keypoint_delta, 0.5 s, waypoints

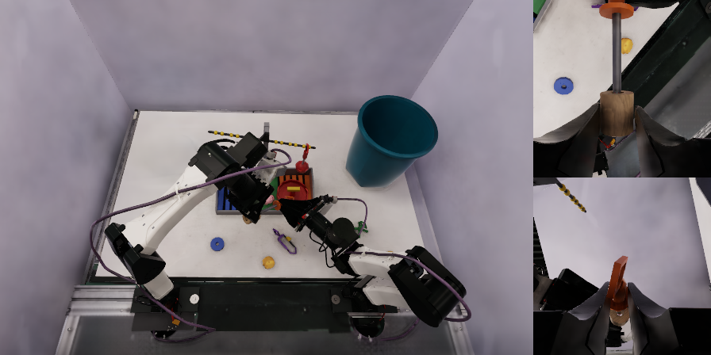R 68 784 359, -71 -6 71, -30 93 -23, 15. L -21 734 303, 42 91 -1, 64 -30 -71, 32. Camera 987, 2 87 49, 100 -2 0

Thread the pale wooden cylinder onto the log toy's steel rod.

R501500501494513494503485501 L506501502484508527524488481
